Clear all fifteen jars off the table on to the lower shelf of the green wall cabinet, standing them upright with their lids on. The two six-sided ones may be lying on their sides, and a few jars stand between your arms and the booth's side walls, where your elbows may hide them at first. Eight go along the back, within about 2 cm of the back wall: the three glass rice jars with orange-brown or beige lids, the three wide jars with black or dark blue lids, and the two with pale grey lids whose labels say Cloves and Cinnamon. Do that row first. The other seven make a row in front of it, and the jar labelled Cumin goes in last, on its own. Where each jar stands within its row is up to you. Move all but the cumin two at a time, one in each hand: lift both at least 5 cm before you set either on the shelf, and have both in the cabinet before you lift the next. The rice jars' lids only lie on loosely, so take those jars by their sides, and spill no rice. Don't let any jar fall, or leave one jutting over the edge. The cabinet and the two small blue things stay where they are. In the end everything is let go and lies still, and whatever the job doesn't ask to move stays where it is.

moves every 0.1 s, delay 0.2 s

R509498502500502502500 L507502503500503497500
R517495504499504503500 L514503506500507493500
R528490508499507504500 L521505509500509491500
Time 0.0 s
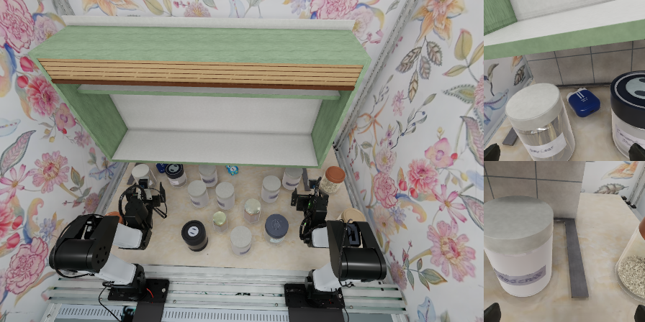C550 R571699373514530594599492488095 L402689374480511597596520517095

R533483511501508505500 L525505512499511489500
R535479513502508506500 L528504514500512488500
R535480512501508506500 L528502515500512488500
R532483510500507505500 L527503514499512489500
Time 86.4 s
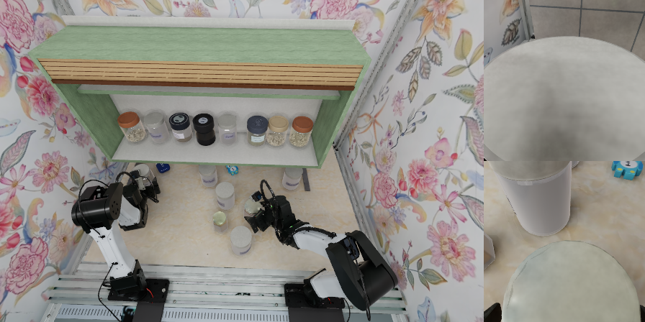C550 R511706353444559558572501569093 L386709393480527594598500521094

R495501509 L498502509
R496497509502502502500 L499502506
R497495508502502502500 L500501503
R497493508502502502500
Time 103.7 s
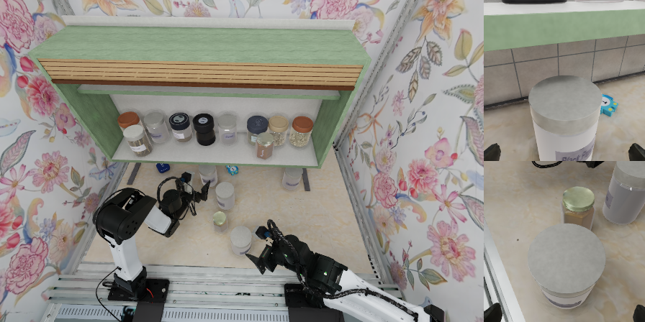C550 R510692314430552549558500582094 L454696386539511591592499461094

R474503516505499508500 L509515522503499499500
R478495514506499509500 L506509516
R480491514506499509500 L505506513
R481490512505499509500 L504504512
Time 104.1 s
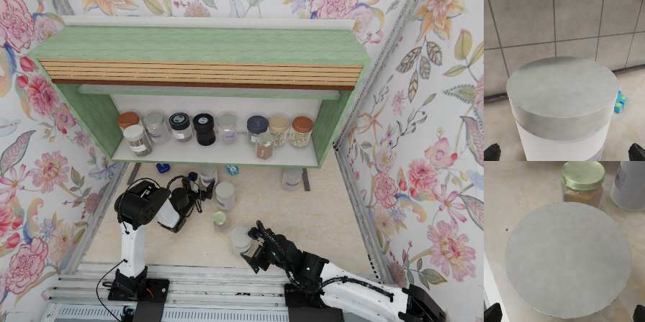C550 R506702316432556548558500582094 L458705393539511591592499460094

R482492511504499507500 L503504514
R485496509503499505500 L502506512
R489494507503499505500 L501507507
R490493507503499505500 L500507506
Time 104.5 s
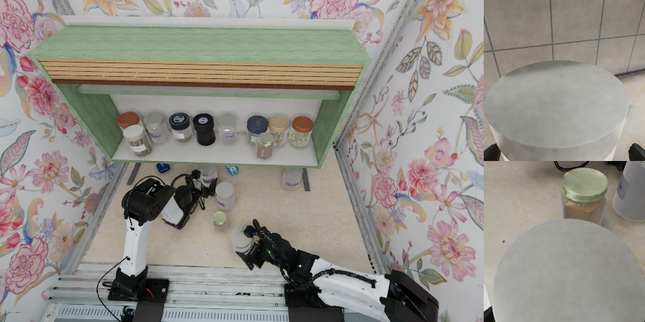C550 R502703319431553549558500582094 L460706397540509591592499460094

R490493507503499505500 L500507506
R490498506502499503500 L500507508
R491499506502499503500 L501508508
R491497506502499503500 L500511507497499502500
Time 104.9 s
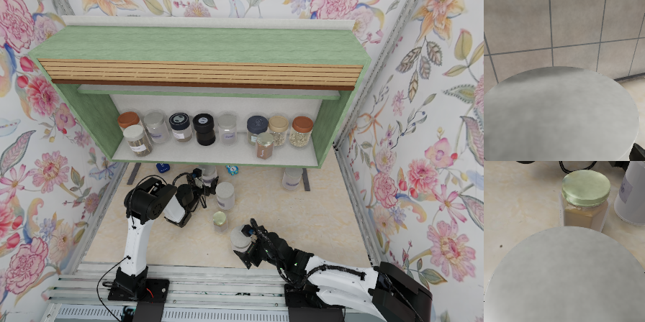C550 R500704320430552549558500582094 L461706399540507591592499460094

R493494505502499503500 L499512504496499502500
R494493504502499503500 L498512501496499502500
R495492504502499503500 L497511500496499502500
R495492504502499503500 L497510500497499502500
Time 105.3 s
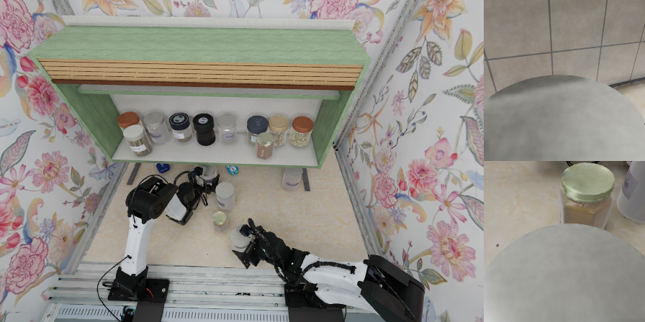C550 R499706321431553549558500582094 L462705402540506592592499460094

R495493503502499503500 L497510500497499502500
R495493503502499503500 L497509500497499502500
R496494503 L497508500497499502500
R497496502 L497505500
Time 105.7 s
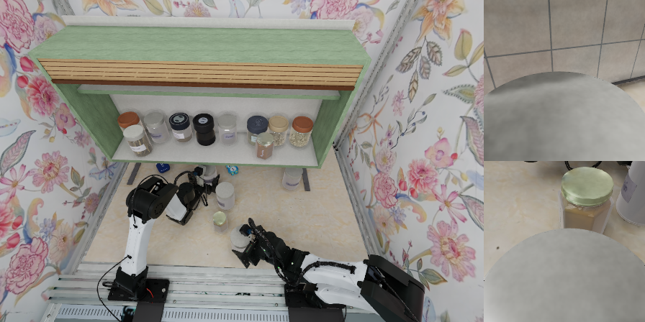C550 R498706321430552549558500582094 L462706402540507591592499460094

R498497501 L498503500
R498498500 L498501500
hold
hold
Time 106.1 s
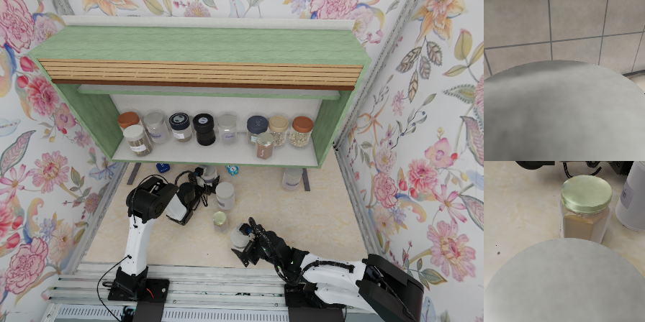C550 R497705322429550549557501582094 L462708402540510591592499460094

hold
R500499500500500500460 L499499499500500500460
R500499500500500500460 L500499499500500500460
R500499500500500500460 L500499499500500500460
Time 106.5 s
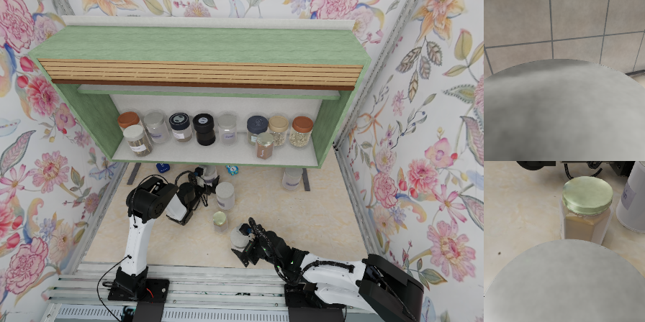C550 R497705322429550549557500582085 L462708402539510592592499461085

R500499500500500500460 L501499499500501500460
R500499500500500500460 L500499499500501500460
R502492503500504499490 L497496496500498500490
R503485505499507499490 L493493492500495500490
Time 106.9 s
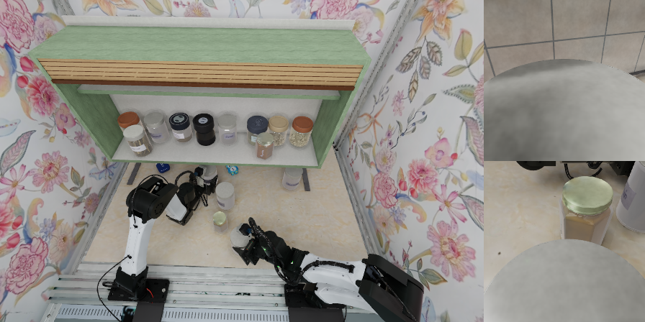C550 R497705322429550549557500582077 L462708402539510592592500461077

R503473513500511499490 L489488483500493500490
R502462521501514501490 L487484477500491500490
R500455529502516503490 L487479474501490499490
R501455533502517504490 L488473475503490498490
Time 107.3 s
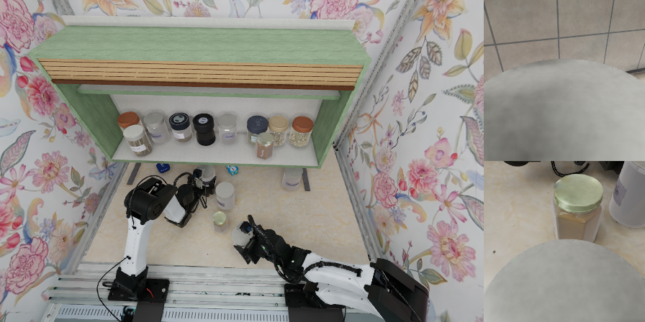C550 R499702323433554551561500579077 L459708398535512593593500464077

R503459535502518503490 L487469476504490498490
R505462537502519503490 L486464476506490497490
R505464538501519502490 L486461477507491496490
R504463538502519502490 L486458478509492495490
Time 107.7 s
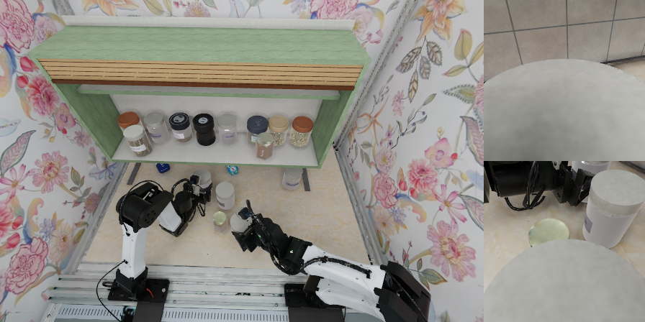C550 R498690332440553560571499571077 L455707388528518594596503471077

R503461539502519503490 L485453481509492494490
R502461539503519503490 L484450484509492494490
R502461539503519503490 L482441490509492494490
R502462539503519503490 L480437494509492494490
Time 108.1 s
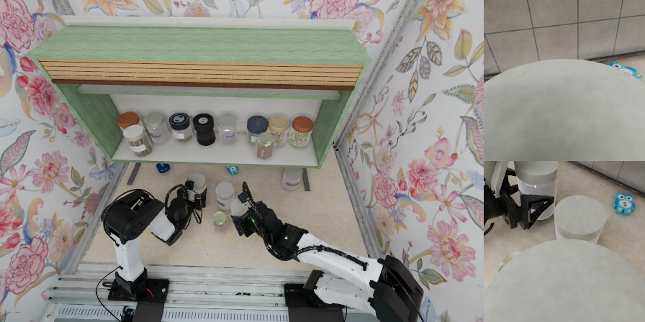C550 R499683340449554567579499561077 L451704380522520595597505476077

R502461539503519503490 L478436498508492494490
R503461539503519503490 L477440500506492495490
R503461539504519503490 L474445502503491497490
R504461539504519503490 L475444504502491497490
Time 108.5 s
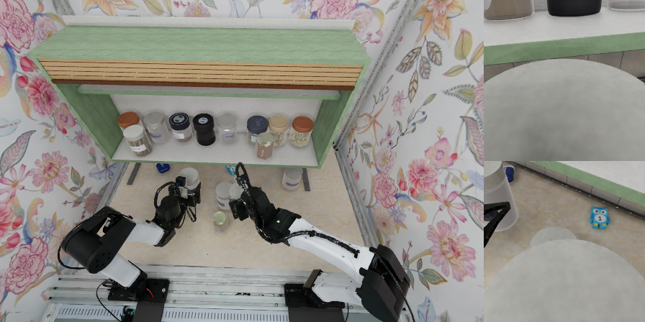C550 R498673353461554575588498547077 L445687376517514598598503483077

R505462538504519503490 L477439507504492497490
R505463538503520503490 L477435507505492496490
R504463538503519502490 L476437510506492496490
R503465538503518502490 L477438511506492496490
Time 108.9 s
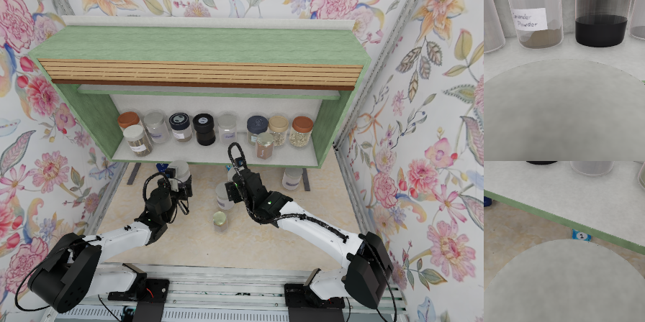C550 R497665363471554579593498536077 L439676376510515598599504489077

R505474527503513502490 L484450509507494496490
R508484515503510501490 L491461505507497496490
R509491505503507501490 L496468502508498496490
R507491504503506501490 L497468502509499495490
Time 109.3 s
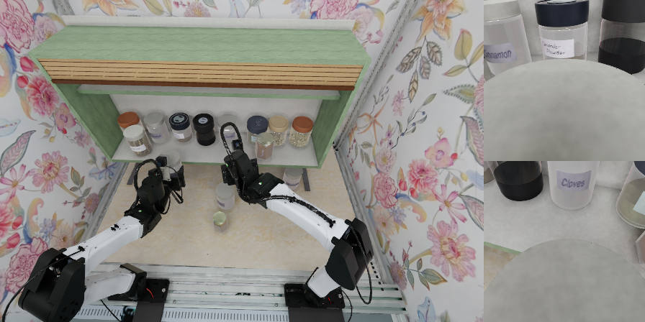C550 R495656374481553583597499523077 L432665379503517598600505496077

R505488505504506502490 L498463503511499494490
R505488505505505502490 L498461503512499494490
R504488505504505502490 L498462503512499494490
R502489504504503503490 L499469502510499496490
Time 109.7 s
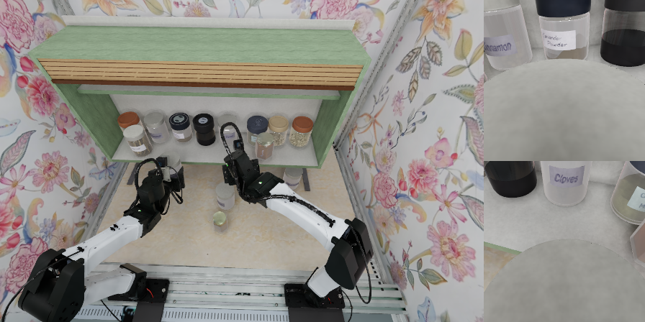C550 R496657374483554582598498521077 L432667379502520598600505497077

R500490503503502503490 L500480502507500497490
R499493502502501502490 L500492501503500499490
R498494501
R498496501
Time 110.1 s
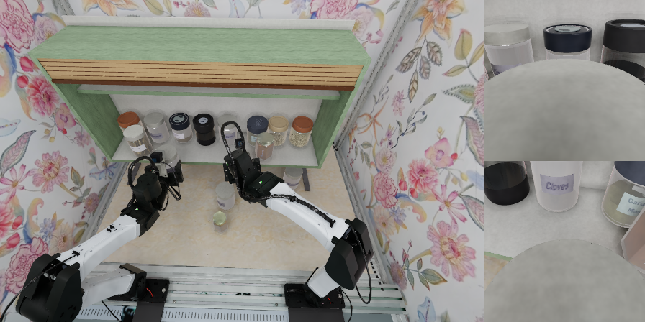C550 R498655375487552584598498517077 L431657380502510599600501498077

R498499500
L500502500
L500502500
hold
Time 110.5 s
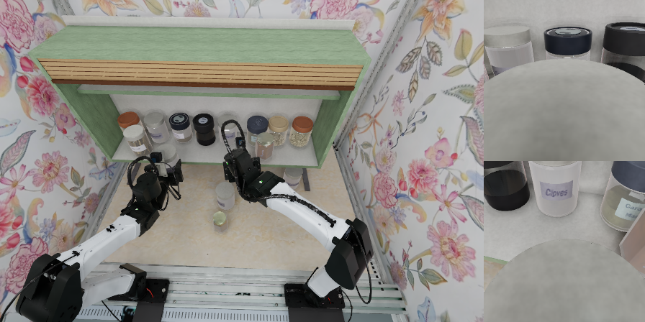C550 R498653375487551585599498517077 L431657380502510599600500498077

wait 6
R501496509500505500490 L496495508500499500490
R502490519500511500490 L491489516500498500490
R501490530500514500490 L486489526500496500490
R503494535499516499490 L485494532499496500490
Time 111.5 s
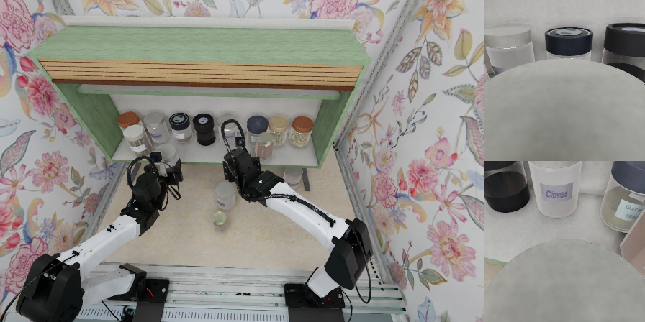C550 R497653376487550585599499515077 L430656381501509600600500499077

R508502535498516497490 L486503535498496501490
R511507535497516496490 L487505536498497501490
R511509533497514496490 L488502535499497500490
R511508530497513496490 L489498532501498500490
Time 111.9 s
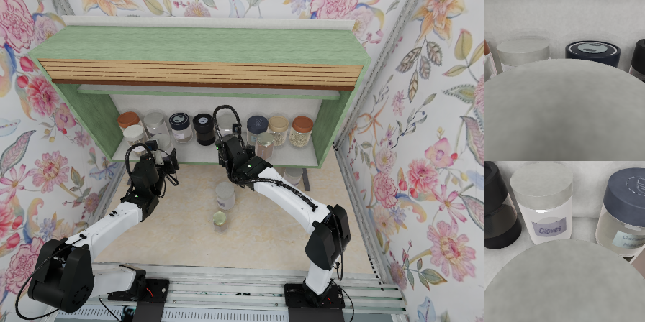C550 R494649388497548588600502502077 L424654391494510599600500506077

R511507522497510496490 L493496524
R511509516497509496490 L495500520502499500490
R510512512497507496490 L497504517
R509513511497507496490 L497506516
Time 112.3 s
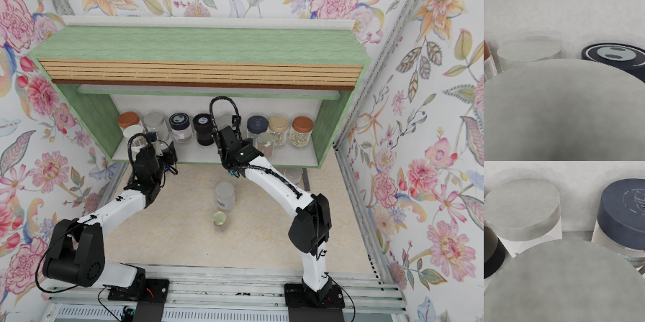C550 R495649399506548587600502492077 L420654400491511599600500509077

R509514510497506496490 L497506514501499500490
R509512508497506496490 L498503511
R510511505497505496490 L500502509
R510510503497504496490 L500503507
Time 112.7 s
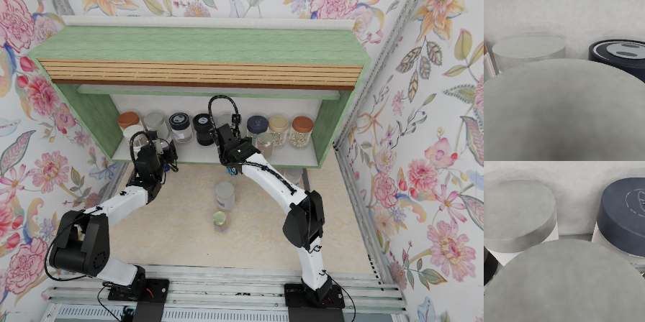C550 R495652402509549587599502488077 L419657404490511599599500510077

R510512502497504496490 L500505507
R509513503497504496490 L499508507
R509514503497504496490 L500507506
R508513502497503496490 L500506504
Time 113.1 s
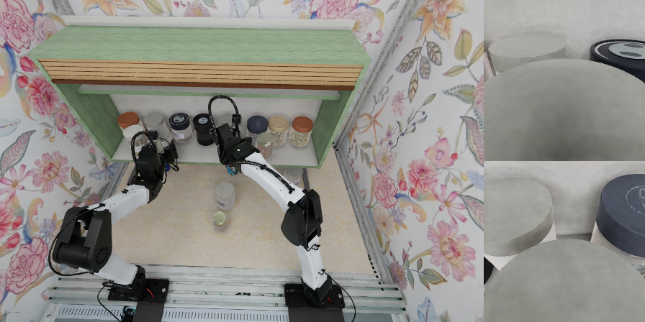C550 R495653403511549586599502486077 L419658406489510599599500511077

R508509501498503496490 L501504502
R508507501498503496490 L501503502
R508507501498503496490 L501504502
R508507501498503496490 L501505502
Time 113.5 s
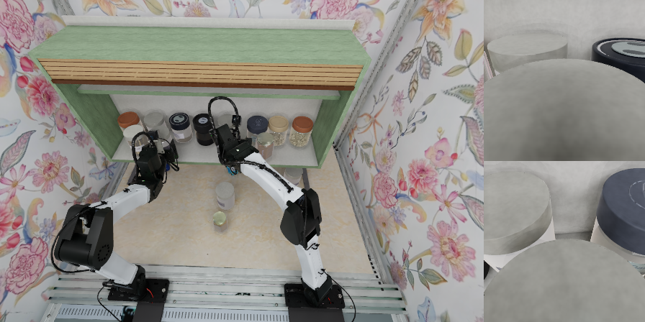C550 R495654404512550586599501486077 L419658407489509599599500511077

R508507500498502497490 L501505502
R506505500498502498490 L501504501
R504503499 L501502500
R503503498
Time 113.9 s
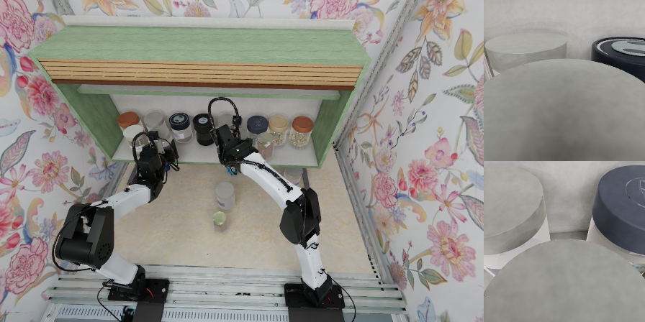C550 R496655404514550586599500484077 L419659407489509599599500511077

R501503499
R500503499
R500503499
R500503499
